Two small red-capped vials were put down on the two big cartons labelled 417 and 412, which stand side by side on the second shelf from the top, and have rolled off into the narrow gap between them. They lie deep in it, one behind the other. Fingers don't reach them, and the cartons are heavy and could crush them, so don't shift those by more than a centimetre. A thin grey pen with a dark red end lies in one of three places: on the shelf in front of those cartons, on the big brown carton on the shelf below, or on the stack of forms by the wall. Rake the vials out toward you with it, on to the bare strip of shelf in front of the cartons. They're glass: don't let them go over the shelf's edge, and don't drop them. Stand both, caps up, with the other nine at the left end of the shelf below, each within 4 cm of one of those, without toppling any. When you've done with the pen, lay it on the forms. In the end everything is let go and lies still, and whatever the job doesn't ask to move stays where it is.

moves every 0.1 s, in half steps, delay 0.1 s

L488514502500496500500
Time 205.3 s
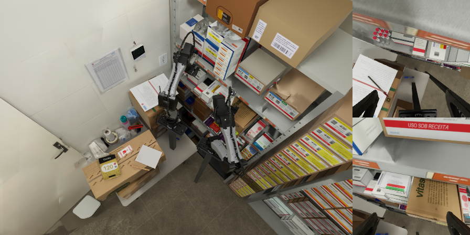C564 R575766404547551572583501444093 L522771467525589537584499446093

L477528502498490501500
L459548505498484501492
L447552507500478500492
L450544510504480500495
L454542513504480500492
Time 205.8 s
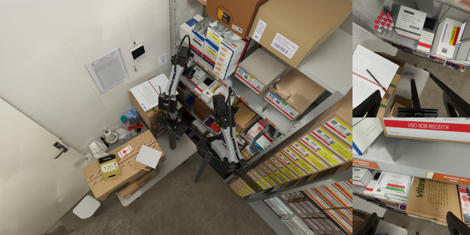C564 R575766404547551572583501444093 L515780466520592534589498454086

L453546516504480500492
L444556517504476500500
R499500503 L442558516503476503492
R497500503 L443556518505478502492
R496498506503500501500 L443554520505478502500
